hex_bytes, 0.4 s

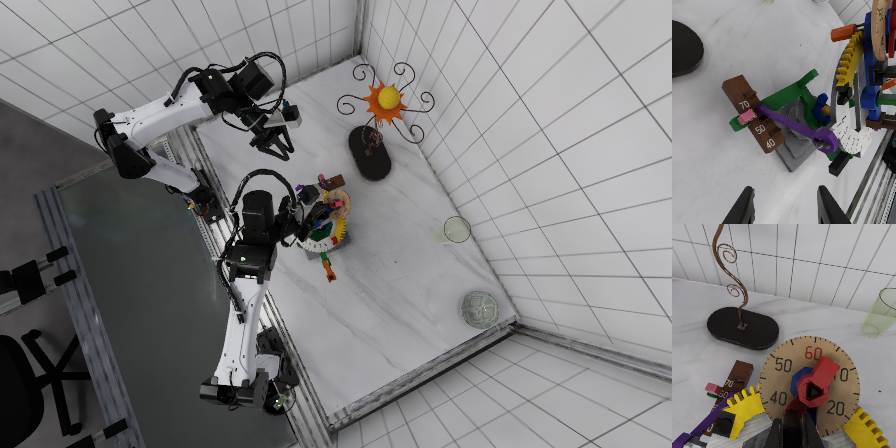R -41 686 165, 71 49 51, 61 -6 -79, 12. L -139 735 332, 61 60 -51, -23 -48 -85, 39. Camera 976, 0 98 17, 100 0 0

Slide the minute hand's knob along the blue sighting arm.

8D082281B83384183CFFF8008008008008008009BE
